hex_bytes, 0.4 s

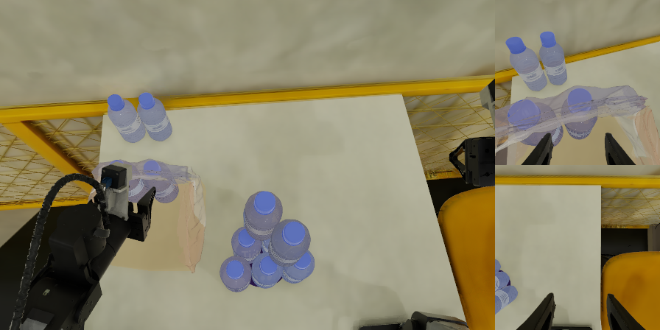R 351 515 232, -3 89 46, 100 0 8, 51. L -208 654 225, 22 47 85, 97 1 -25, 51. Camera 821, 0 92 39, 100 0 0

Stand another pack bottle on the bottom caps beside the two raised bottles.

80080080080080080071B8267F488D800800800718
